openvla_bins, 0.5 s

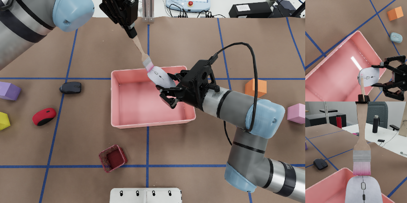R 39 -67 530, -65 -34 68, 65 -72 26, 56. L -57 -188 426, 35 57 74, 71 35 -61, 6. Camera 684, 1 -34 -94

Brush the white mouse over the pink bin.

128 128 128 128 128 128 45 136 128 109 128 128 128 0
